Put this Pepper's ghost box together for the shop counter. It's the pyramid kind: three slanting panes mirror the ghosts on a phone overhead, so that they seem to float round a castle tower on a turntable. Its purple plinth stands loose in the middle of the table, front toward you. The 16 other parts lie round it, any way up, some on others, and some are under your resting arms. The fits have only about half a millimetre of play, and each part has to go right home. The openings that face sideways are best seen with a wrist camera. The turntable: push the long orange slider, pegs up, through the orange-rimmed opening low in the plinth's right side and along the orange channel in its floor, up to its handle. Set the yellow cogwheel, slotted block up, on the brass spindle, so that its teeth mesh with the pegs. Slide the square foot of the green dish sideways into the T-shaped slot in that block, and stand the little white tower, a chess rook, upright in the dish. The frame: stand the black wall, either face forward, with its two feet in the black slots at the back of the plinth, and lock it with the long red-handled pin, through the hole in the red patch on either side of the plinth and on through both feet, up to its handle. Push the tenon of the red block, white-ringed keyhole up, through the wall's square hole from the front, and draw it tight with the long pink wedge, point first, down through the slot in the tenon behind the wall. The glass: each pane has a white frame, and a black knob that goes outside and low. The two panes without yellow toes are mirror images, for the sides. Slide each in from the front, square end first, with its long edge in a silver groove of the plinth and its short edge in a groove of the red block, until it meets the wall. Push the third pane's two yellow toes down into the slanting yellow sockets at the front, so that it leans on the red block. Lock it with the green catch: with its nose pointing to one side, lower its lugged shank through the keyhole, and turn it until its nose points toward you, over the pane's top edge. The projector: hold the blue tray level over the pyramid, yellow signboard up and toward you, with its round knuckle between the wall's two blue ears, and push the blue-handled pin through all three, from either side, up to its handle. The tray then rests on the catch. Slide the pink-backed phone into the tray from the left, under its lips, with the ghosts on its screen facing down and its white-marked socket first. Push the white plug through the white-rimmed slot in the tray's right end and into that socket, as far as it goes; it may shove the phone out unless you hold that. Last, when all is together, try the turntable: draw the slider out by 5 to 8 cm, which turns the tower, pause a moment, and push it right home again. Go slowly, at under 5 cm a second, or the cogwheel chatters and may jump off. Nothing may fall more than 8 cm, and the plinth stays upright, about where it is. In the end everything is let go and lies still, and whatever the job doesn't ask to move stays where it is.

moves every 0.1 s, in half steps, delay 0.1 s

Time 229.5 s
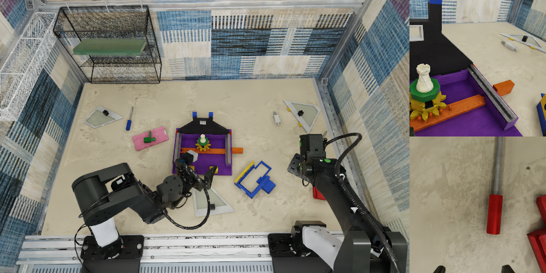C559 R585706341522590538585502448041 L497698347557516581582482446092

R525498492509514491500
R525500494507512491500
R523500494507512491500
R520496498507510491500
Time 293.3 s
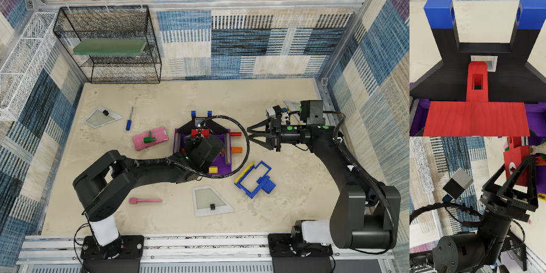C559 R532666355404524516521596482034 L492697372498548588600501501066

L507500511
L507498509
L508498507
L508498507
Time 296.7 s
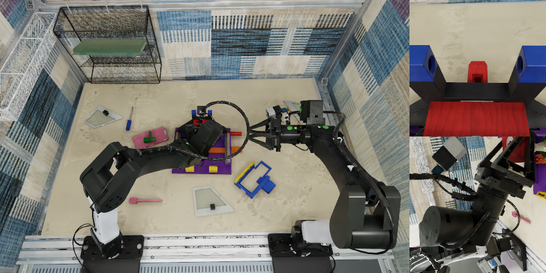C559 R532666355404524516521596482034 L493697382501552585600501498066

L499502512
L499502512
L501504510
L501502510
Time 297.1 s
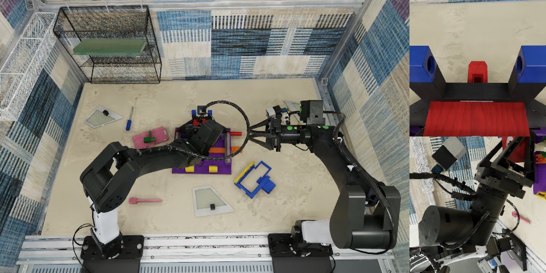C559 R532666355404524516521596482034 L493696382501553585600502498066

L499502510
L499502510
L499502510
L501502510
L501502510
L499502510
L499502510
L501502510
L499504510502500496518
L501502510502500496518
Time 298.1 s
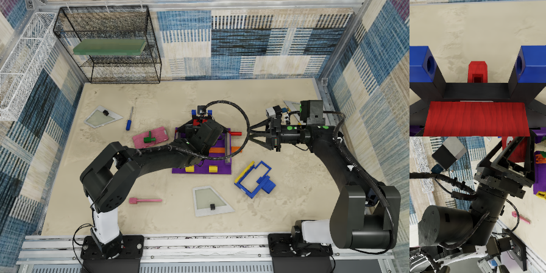C559 R532666355404524516521596482034 L493696382501553585600502498066

L501502510502500496516
L504502498
L509500493
L509500491
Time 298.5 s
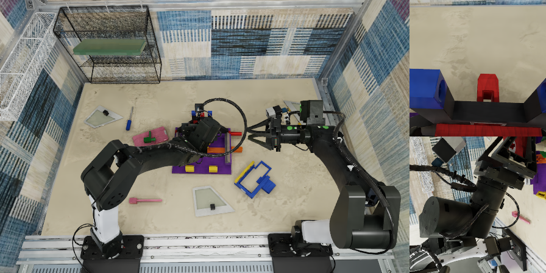C559 R532666355404524516521596482034 L492697385500552586600500500082

L510494475498502504500
L509486459496502506500
L504482452496500506500
L493472455
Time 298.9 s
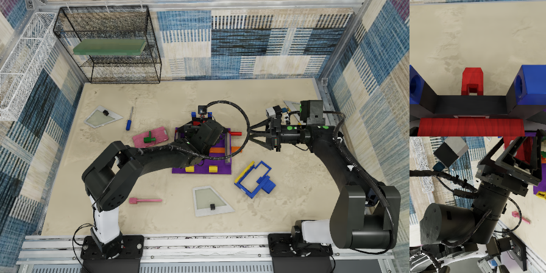C559 R532666355404524516521596482034 L495698382502553585600502497082

L483462463
L483462463
L481466460
L482470454
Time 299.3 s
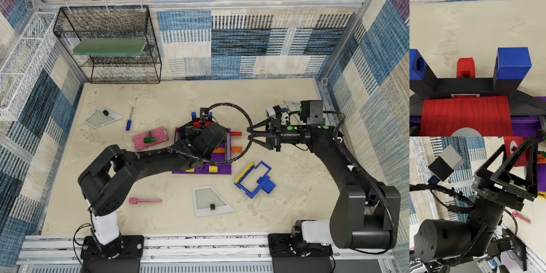C559 R532666355404524516521596482034 L496694378502553585600502497082

L472466442
L463460431496492500500
L430470450488484497500
L404484474480478494500
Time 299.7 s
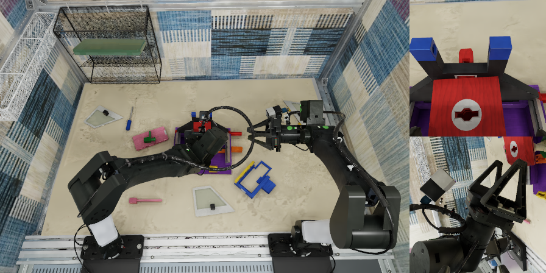C559 R532666355404524516521596482034 L496689371503553585600500496082

L389504489474474494500
L380520491468472494500
L385526481467474491500
L402522472469478492500
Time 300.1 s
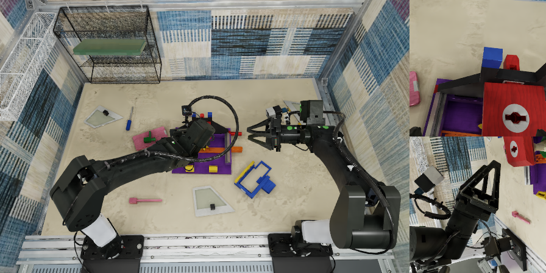C559 R532666355404524516521596482034 L482686372497560580599495508082

L403522464467478489463
L401524460467476487463
L411526459469478488480
L409532453467474487500
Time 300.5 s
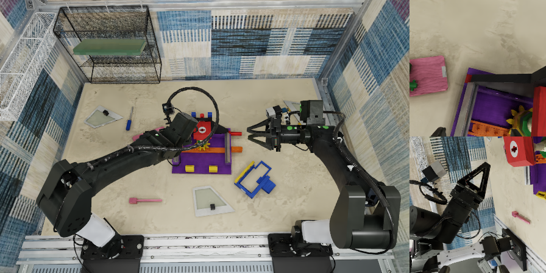C559 R532666355404524516521596482034 L471687371493569572598490519046

L412538447467474485500
L424536448471476488500
L420536442469474486500
L423534436469470484500
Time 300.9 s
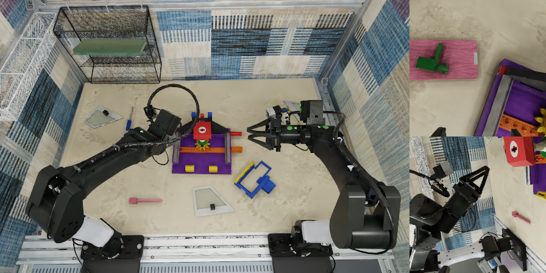C559 R532666355404524516521596482034 L458691368490578562593486533046

L436530441473476486500
L431532434471472484500
L432534426467468481500
L424536416466462477500
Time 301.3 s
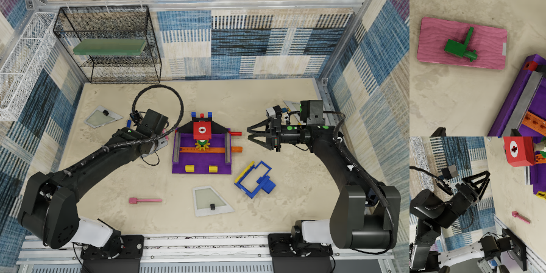C559 R532666355404524516521596482034 L449694363490584553587482545046

L425536410464460477500
L435534403464460475500
L444534401462460475500
L450532398462458475500
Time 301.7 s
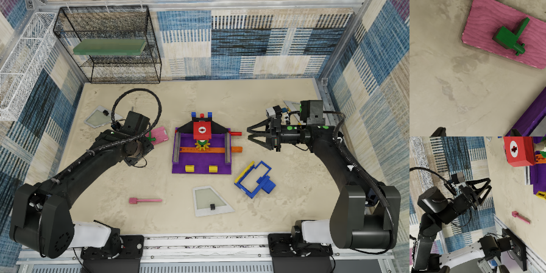C559 R532666355404524516521596482034 L437699354492592538573479565046

L456530396462458473500
L462528393464456473500
L468526391464456473500
L476522392464456473500
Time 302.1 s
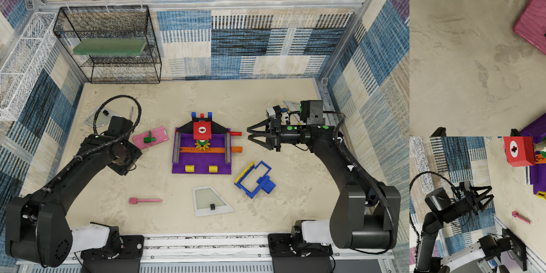C559 R532666355404524516521596482034 L431701345497596527557479579046

L482520392464456473500
L488518393464456471500
L494518395464456471500
L499514414470468478500
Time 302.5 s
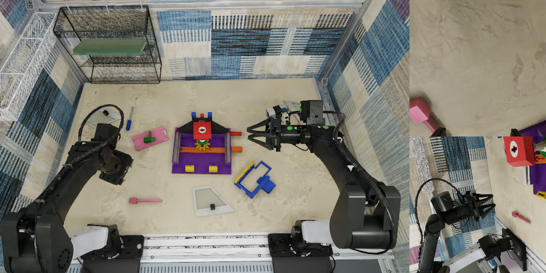C559 R532666355404524516521596482034 L426703334507598516534482593046

L504512418470470480500
L508510422471472482500
L506510422473470482500
L506508428475476486500
